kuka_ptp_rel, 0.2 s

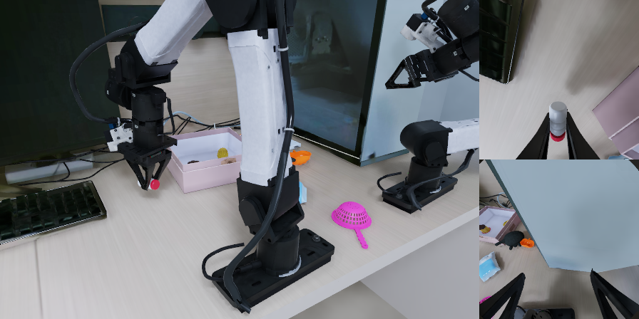R joints 54 10 52 -92 43 36, 111 -253 230, 83 -2 -55, 0 -100 3, 92. L joints 14 97 61 -48 -1 -9, 305 290 55, 11 5 -99, 40 -92 0, 20. Camera -304 495 377, 75 -53 -41, -58 -82 0

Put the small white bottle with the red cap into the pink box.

L: PTP_REL {A1 -3.01, A2 0.42, A3 8.70, A4 -8.54, A5 0.27, A6 0.57}
L: GRIP(0.0)
